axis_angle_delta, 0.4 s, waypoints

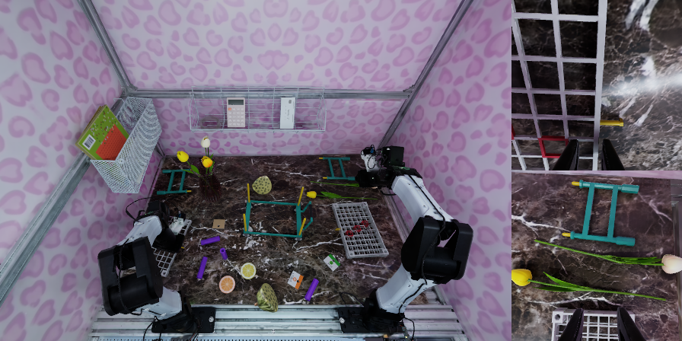R 460 -358 171, 59 7 -80, 9 -100 -2, 27. L 232 387 26, 2 1 -100, -23 -97 -2, 20. Camera -81 59 886, 63 1 -77, 0 -100 -1

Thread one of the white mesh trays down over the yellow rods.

right position: -6.5 2.0 4.6; rotation: 0.19 -0.17 0.97 6.8; gripper: 2.8
left position: -0.5 -0.3 -0.6; rotation: -0.58 0.81 0.13 1.9; gripper: 2.0
